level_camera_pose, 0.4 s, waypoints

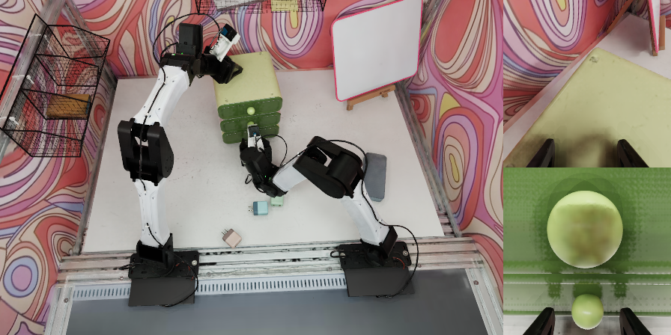R -17 896 588, -16 30 94, 99 0 17, 52. L -69 689 728, 63 56 55, 65 1 -76, 51. Camera 933, -2 88 47, 100 2 0
R496724397484530594599500517052 L483672432563556555565501424051

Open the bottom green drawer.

R495723398484529594599500517051 L483675432562558553566499425050
